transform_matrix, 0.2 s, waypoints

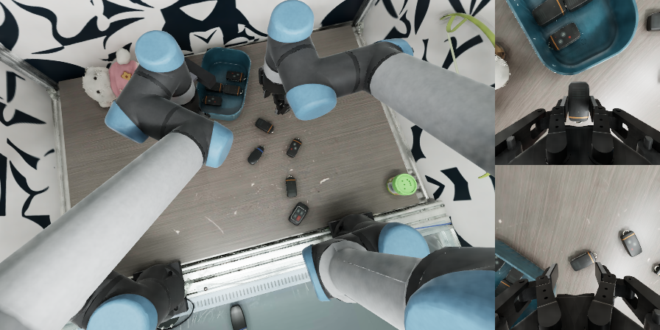R 450 -146 123, -1 0 -100, -95 -31 1, 54. L 465 90 102, -1 1 -100, -75 -66 0, 30. Camera 160 3 744, 20 -5 -98, -24 -97 0
right matrix: 0.315 -0.949 -0.007 0.450 -0.949 -0.315 0.000 -0.146 -0.002 0.007 -1.000 0.123; gripper: 0.054
left matrix: 0.660 -0.752 -0.007 0.465 -0.752 -0.660 0.006 0.090 -0.009 0.001 -1.000 0.102; gripper: 0.030

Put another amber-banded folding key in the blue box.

right matrix: 0.570 -0.822 0.001 0.382 -0.822 -0.570 -0.001 -0.176 0.001 0.000 -1.000 0.110
left matrix: 0.271 -0.962 -0.005 0.490 -0.962 -0.271 -0.001 0.042 -0.001 0.005 -1.000 0.115; gripper: 0.000
